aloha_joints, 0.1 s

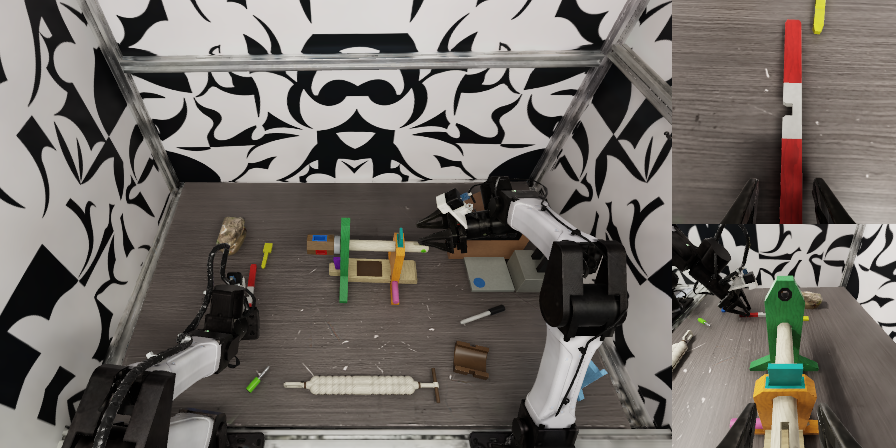R joints 0 117 91 -52 -74 -77, 410 -137 191, 4 96 -28, 100 -4 1, 42. L joints -7 73 19 5 -7 -7, 286 286 24, 63 3 -78, 4 -100 -1, 38. Camera -126 59 882, 63 0 -78, 0 -100 0
[-0.117, 1.271, 0.330, 0.085, -0.126, -0.124, 0.42, 0.007, 2.041, 1.594, -0.907, -1.287, -1.347, 0.47]

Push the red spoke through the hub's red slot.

[-0.101, 1.340, 0.331, 0.180, -0.099, -0.104, 0.42, 0.007, 2.041, 1.594, -0.907, -1.287, -1.347, 0.47]
